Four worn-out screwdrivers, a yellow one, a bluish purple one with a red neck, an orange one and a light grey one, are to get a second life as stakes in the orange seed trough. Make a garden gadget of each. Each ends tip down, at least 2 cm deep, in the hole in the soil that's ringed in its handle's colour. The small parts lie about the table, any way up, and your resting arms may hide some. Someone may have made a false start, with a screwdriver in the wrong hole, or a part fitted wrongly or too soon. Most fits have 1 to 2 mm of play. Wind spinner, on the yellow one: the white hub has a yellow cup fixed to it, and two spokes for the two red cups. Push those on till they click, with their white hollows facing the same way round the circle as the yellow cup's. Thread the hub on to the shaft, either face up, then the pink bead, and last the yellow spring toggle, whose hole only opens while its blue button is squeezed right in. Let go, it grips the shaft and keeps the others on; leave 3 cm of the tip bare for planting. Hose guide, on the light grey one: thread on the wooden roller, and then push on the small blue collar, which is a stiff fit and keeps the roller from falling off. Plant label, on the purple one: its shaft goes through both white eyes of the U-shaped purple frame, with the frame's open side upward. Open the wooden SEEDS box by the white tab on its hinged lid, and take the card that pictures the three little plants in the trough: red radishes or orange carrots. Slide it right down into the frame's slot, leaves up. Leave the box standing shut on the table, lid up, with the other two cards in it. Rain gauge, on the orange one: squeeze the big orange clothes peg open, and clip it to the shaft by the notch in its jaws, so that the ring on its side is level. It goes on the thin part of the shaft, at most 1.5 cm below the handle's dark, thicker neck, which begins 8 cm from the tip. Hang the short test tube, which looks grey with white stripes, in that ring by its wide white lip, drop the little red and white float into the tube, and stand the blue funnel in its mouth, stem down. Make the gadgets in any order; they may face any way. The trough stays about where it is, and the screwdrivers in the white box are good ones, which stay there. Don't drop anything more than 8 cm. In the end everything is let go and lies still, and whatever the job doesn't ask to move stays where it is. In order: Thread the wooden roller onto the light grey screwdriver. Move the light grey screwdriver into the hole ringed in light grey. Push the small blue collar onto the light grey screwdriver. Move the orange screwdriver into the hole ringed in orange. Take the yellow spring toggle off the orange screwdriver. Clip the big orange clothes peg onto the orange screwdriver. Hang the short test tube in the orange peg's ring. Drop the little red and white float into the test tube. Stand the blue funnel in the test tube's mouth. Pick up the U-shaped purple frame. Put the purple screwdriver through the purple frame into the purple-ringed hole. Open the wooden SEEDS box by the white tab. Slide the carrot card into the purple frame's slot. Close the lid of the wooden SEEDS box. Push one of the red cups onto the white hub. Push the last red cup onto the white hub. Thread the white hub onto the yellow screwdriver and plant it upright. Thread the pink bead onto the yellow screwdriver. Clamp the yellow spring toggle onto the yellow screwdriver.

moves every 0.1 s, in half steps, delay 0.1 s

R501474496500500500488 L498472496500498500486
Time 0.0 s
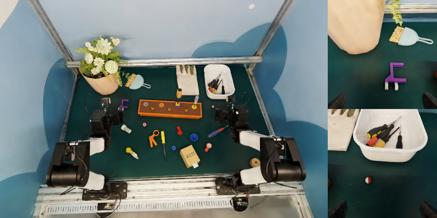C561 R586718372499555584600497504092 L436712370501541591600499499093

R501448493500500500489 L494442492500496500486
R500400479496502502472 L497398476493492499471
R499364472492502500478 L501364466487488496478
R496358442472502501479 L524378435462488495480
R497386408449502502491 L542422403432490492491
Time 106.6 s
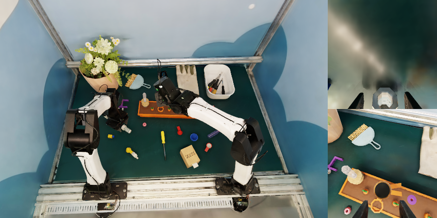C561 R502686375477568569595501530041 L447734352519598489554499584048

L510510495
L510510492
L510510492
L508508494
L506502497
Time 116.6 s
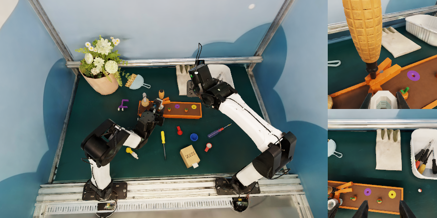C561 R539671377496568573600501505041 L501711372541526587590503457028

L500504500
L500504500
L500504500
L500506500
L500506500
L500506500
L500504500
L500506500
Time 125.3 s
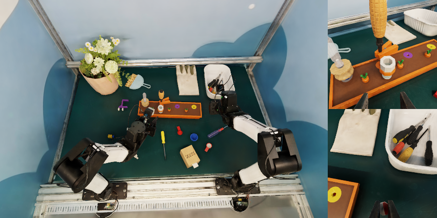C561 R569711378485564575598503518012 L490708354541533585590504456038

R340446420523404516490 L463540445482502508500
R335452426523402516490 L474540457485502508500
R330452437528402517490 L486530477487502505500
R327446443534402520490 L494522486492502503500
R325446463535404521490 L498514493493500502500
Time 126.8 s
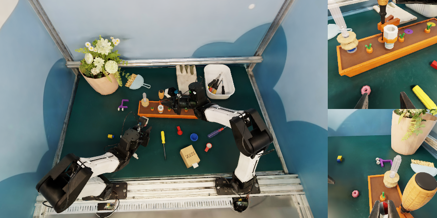C561 R500698369408530524522491597012 L483713344540542581589503455038

R491560495503490506490
R494544492502490504490
R496534486500492503490
R496530483499492501490
R499530483497492500490
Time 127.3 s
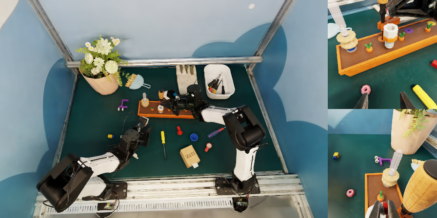C561 R499702371407527524521488597012 L483714344540543581589503455038

R499532483496492499490
R499534483493492499490
R501534484493494499490
R499524489496496499490
R500510494
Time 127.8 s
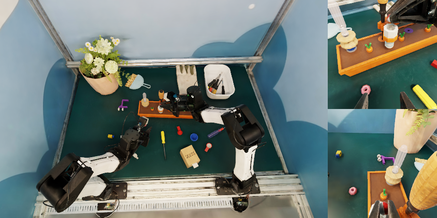C561 R499706370406528521519490598012 L483714344540543581589503455038

hold
R497494500
R499496501
hold
hold
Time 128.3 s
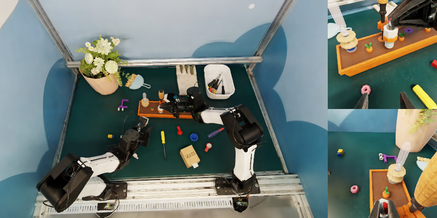C561 R499707369406528520518490598012 L483714344540543581589503455038

R497502500
R494506500
R494506500
R496508502
R499506501
R500504503
R500504503
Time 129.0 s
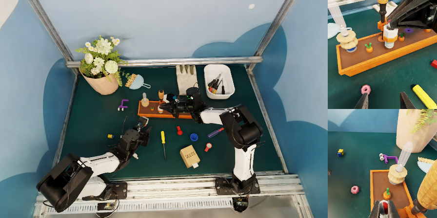C561 R498707369406527520517490598012 L483714344540543581589503455038

R500504503
R500504503
R500504503
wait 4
R499500501500500500514
hold
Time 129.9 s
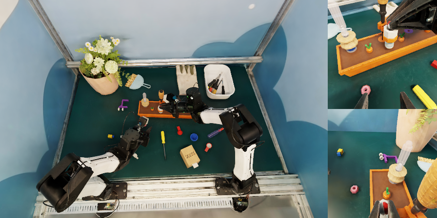C561 R498708369406528520518490598013 L483714344540543581589503455038

R500498500500500500496
R500498500500500500487
R500498500500500500493
hold
hold
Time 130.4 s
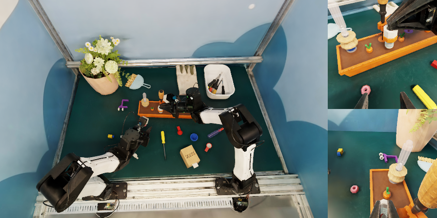C561 R498708369406528520518490598011 L483714344540543581589503455038

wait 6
R500498500500500500506
R500498500500500500506
hold
hold
hold
hold
R500498500500500500508
R500498500500500500508
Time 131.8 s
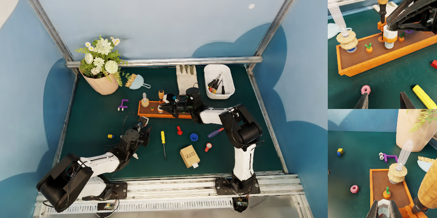C561 R498708369406528520518490598018 L483714344540543581589503455038

R500498500500500500505
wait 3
R510494495501496501500
R522490490
R542484487
R557478482
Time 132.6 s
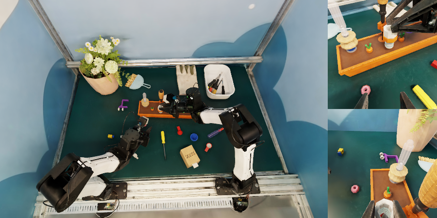C561 R499708368406528519517490598025 L483714344540543581589503455038

R561476483501498501500
R553480483501498501500
R530490482
R516500479
R508502483
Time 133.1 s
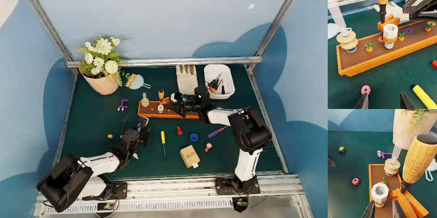C561 R507704368406528521519489598025 L483714344540543581589503455038

R509500484
R508500485
R508500485
R507498490
R505494494
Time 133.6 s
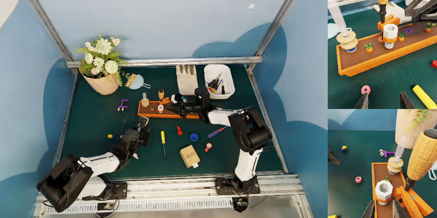C561 R508705366406528519517491598025 L483714344540543581589503455038

R503494497
R501496499
hold
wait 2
R510484492507498493505
R519466485515492487505
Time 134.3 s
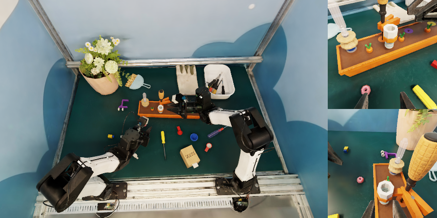C561 R509704366406528519516490598027 L483714344540543581589503455038

R540460471517490475510
R555466463515488465508
R581492444502488450517
R603516426489488438513
R621550405475490429523
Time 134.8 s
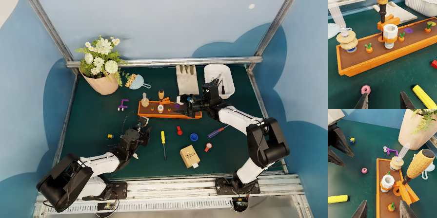C561 R518695360410540517508477597045 L483714344540543581589503455038

R632574387467490424516
R623594379463490428509
R615600380461488435500
R590600398468490449500
R574602413471492460500
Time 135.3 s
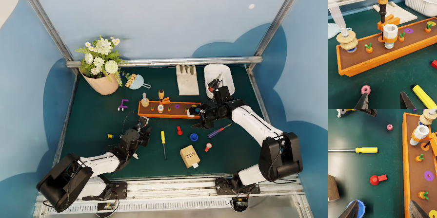C561 R539705344431572507498489599065 L483714344540543581589503455038

R549582440480494471500
R535560461486494479500
R520534481492496488500
R512524487492498490500
R511520488491500492500
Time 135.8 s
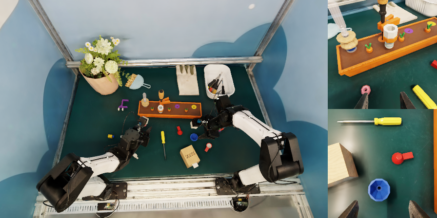C561 R546716335440580499494496600065 L483714344540543581589503455038

R508518488493500493500
R508516488491500495500
R507516490491500495500
R505514491491500495500
R505512491493500496500
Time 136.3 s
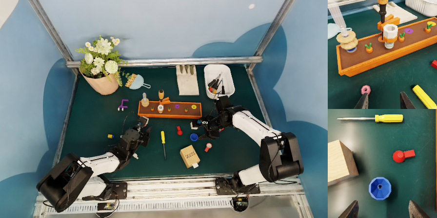C561 R547717335442581499494497600065 L483714344540543581589503455038

R504508493494500497500
R501502496
hold
hold
hold
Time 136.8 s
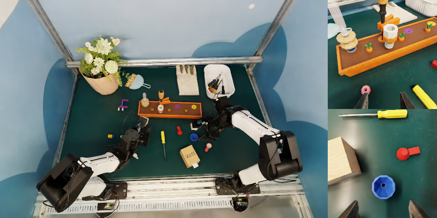C561 R548718334443582496494500600065 L483714344540543581589503455038

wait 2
R489524501
R479548500499502499500
R473564500499500499500
R468564503
R472544513509500502500
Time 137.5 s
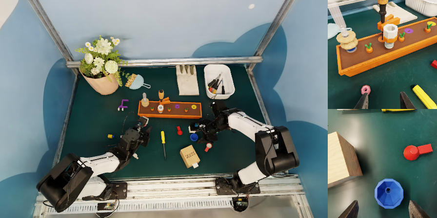C561 R546725332444583492493504600065 L483714344540543581589503455038

R477528517510502504500
R484512518510502504500
R488504516507502504500
R491502510
R493502505
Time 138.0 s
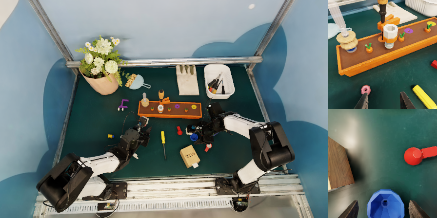C561 R543730333443582495492501600065 L483714344540543581589503455038

R494502503
R493502502
R494502500
R496500499
hold
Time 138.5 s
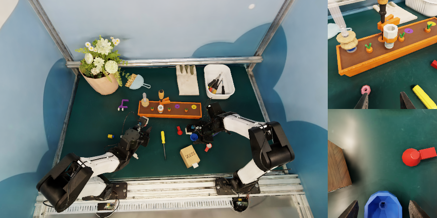C561 R543730334443582496493500600065 L483714344540543581589503455038

hold
hold
R499500499500500500460
R499500499500500500460
R500498500500500500460
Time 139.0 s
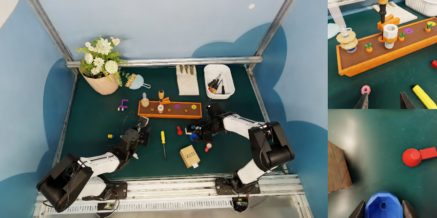C561 R543731334443582496493500600043 L483714344540543581589503455038

R500498500500500500462
R500498500500500500462
R499498501500500500462
R499488501
R499478501
R500458503
R500438503
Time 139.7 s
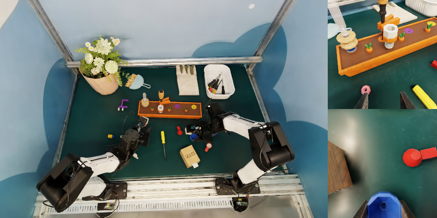C561 R543730333443582495493501600039 L483714344540543581589503455038

R499432507
R499438507
R501460501
R501474499
R500480503
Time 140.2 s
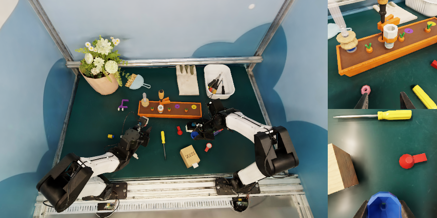C561 R543723333443582494493502600039 L483714344540543581589503455038

R499480507
R498480509
R499480510507500501490
R499480510507500501490
R499486507
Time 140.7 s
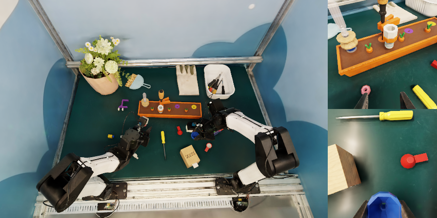C561 R543722333443582495493501600039 L483714344540543581589503455038

R499494504
hold
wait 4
R490494517493530493490
R478488536485558489490
R445460566494574492490
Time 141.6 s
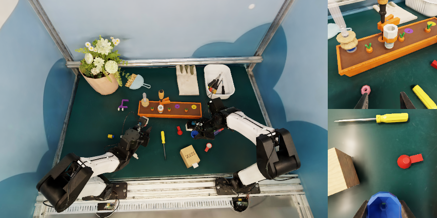C561 R541720334446584497502504600039 L483714344540543581589503455038

R418436593508582497490
R399416611518586501490
R394408617523588505490
R392408616520588508490
R394420611516584509490
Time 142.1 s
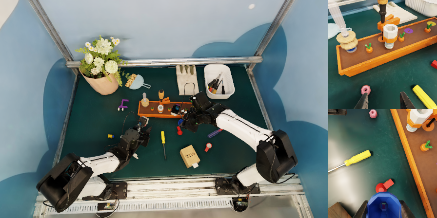C561 R523706347451584523538497592039 L483714344540543581589503455038

R403438598510576507490
R416448586509568505490
R437462567506554503490
R450474555503542500490
R471504544500530497490
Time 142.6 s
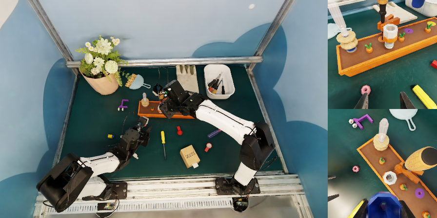C561 R500691362459579546570495572039 L483714344540543581589503455038

R483526536501522496490
R497554533501514496490
R502568534501510496490
R502568534504508498490
R500566535504508498490
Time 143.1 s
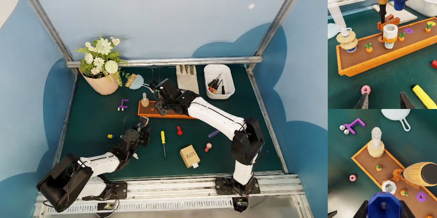C561 R498695365464580547574494567039 L483714344540543581589503455038

R499546531504506501490
R497528530506506503490
R499516528507506504490
R500516524506506503490
R501518523506504503490
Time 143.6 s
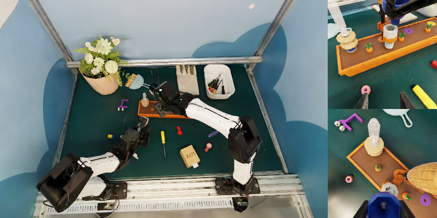C561 R498700366464581547575494566039 L483714344540543581589503455038

R502520521504504501490
R502518518504504501490
R501512514
R499504507
R499500504
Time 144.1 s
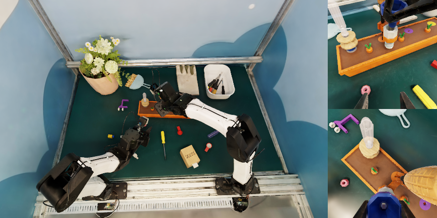C561 R498702368465580549576494565039 L483714344540543581589503455038

hold
hold
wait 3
R501504501
R503504506
R503510506
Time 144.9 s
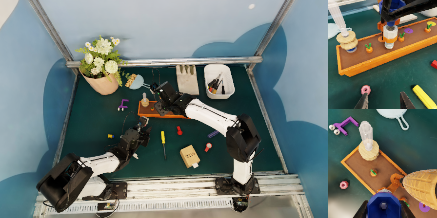C561 R498702369464579550576493565039 L483714344540543581589503455038

R502514504
R499510501
R496506499
R494500500
R494498500
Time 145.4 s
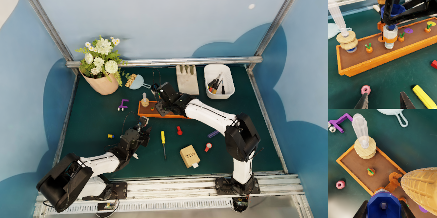C561 R499704370465580550577493564039 L483714344540543581589503455038

R496498499
R496498499
R497500497
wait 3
R497506497
R497512497
R497512497
R499510499
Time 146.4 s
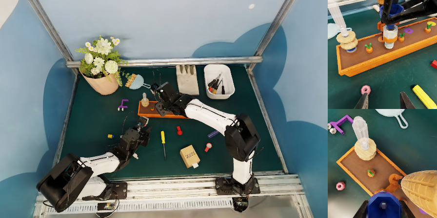C561 R499705370465579550577493564039 L483714344540543581589503455038

hold
hold
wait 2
R500504500 L486494512492500500500
R500508500 L473488524483498501500
R500508500 L430482556472486504500
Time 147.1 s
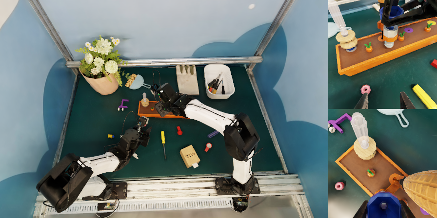C561 R499705370465579550577493564039 L482713345539544581589502455038

R500506500 L399482576462474509500
R500502500499500499514 L374510580450468514506
R500502500500500500514 L368538572441468514506
R504492493500500497513 L374574558434470513505
R508482488 L381590548433472512500
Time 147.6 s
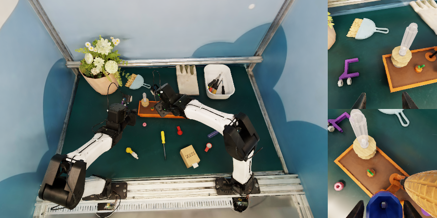C561 R498706370465579550577493564051 L460706367519559579598498478043

R517464478 L405584536444478508500
R522448466 L421572528454482506500
R525438463 L445556513465488503500
R524430465 L461544505473492503500
R519444474 L477528495482496502500
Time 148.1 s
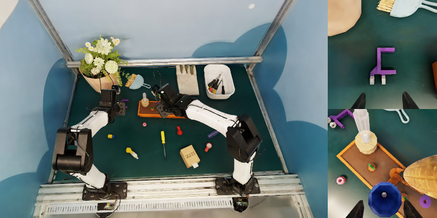C561 R500703367466580549576493565052 L442719378504579561600499495044

R515464481 L490518491486498501500
R513478485 L492512490492500500500
R512482487 L494510492492500500500
R511480488 L494510492493500502500
R511478488 L494510492494500500500
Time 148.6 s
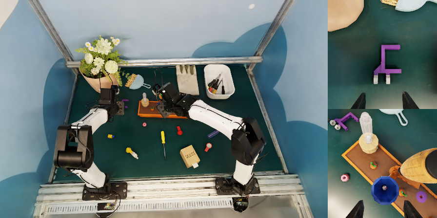C561 R501700366465580549576493565052 L441720378503582558600499495044

R510478492 L494510495
R507480495 L496506496
R504488498 L500504497
L501502499
hold
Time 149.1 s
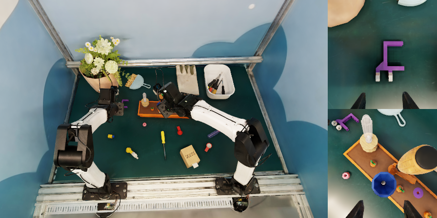C561 R502697364466579550576492565052 L440722377503583556600499496044

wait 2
L501524511
L501548523
L500562530
L502560534
L500534533507500501500
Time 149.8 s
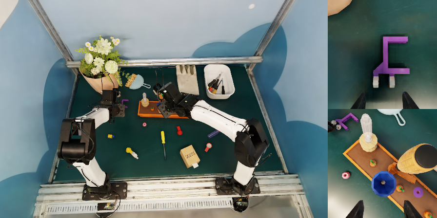C561 R502697364466580550576492564052 L440732378503585552600499495044

L502516531510500501500
L500498527510500501500
L501494520508500500500
L501494514506500500500
L501494511
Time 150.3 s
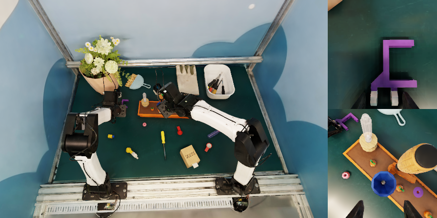C561 R502697364466580550576492564052 L441735381503584554600499495044

L499496510
L500496508
L499496507
L500496506
L499498504
